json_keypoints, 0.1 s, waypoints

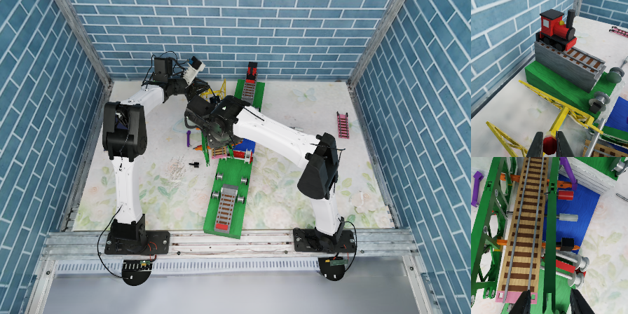R 293 19 198, 44 -6 -89, 20 -97 16, 36. L 569 102 150, 44 -81 -40, -87 -49 4, 13. Camera -171 13 890, 49 -3 -87, -1 -100 2
{"right": {"points": [239.4, 26.6, 305.2, 287.0, 46.5, 193.3, 298.1, -7.5, 202.3]}, "left": {"points": [516.5, 199.0, 198.0, 554.5, 94.2, 150.7, 583.0, 110.3, 149.3]}}

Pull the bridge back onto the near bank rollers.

{"right": {"points": [238.6, 29.0, 310.5, 294.7, 49.2, 202.6, 304.4, -5.7, 212.1]}, "left": {"points": [516.3, 199.1, 198.1, 559.9, 97.4, 150.4, 577.2, 107.3, 149.5]}}
